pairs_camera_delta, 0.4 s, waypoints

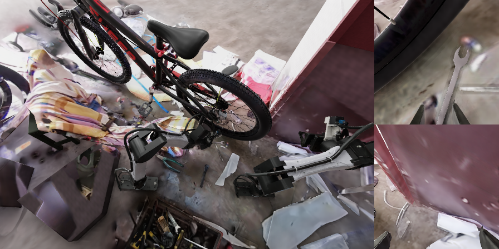R 536 42 680, 8 -43 90, 100 7 -6, 92. L 142 94 968, 62 8 78, 30 89 -34, 28. Camera 916, 0 -51 -86

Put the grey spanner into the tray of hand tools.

R: position x=+0 y=+0 z=+0 | L: position x=-2 y=+15 z=+9 rotation rx=-0.3 ry=-0.3 rz=-0.3 grip=+1
